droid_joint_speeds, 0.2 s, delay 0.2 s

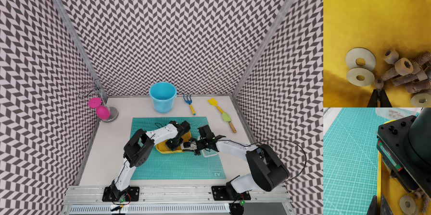R joints 25 88 39 -14 -46 -65, 225 -65 62, -2 79 -61, 98 14 15, 7. L joints -50 123 93 -60 -1 -91, 262 -4 20, -1 0 -100, 65 -76 -1, 5. Camera -87 66 882, 63 1 -78, -1 -100 -2

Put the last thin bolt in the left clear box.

[0.00, 0.00, 0.00, 0.00, 0.00, 0.00, 0.97, 0.12, -0.41, 0.01, -0.41, -0.08, 0.36, 1.00]
